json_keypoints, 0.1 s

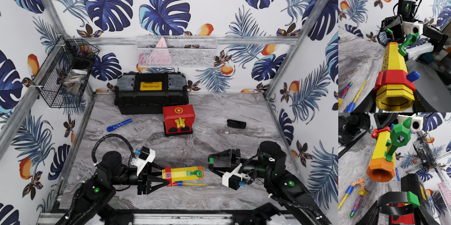R 155 -96 271, 23 95 -23, 61 4 79, 48. L 108 73 260, 3 -99 -12, -90 -8 44, 48. Camera -122 54 900, 63 1 -78, 1 -100 0
{"right": {"points": [127.1, -209.8, 298.3, 134.5, -97.7, 243.9, 176.1, -95.0, 298.0]}, "left": {"points": [104.8, 192.4, 274.0, 77.4, 70.6, 275.0, 138.6, 75.8, 245.1]}}

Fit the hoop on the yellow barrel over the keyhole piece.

{"right": {"points": [111.0, -198.0, 286.3, 124.2, -81.2, 259.4, 134.2, -79.7, 281.8]}, "left": {"points": [104.8, 192.4, 274.0, 82.2, 71.1, 272.6, 133.8, 75.4, 247.3]}}
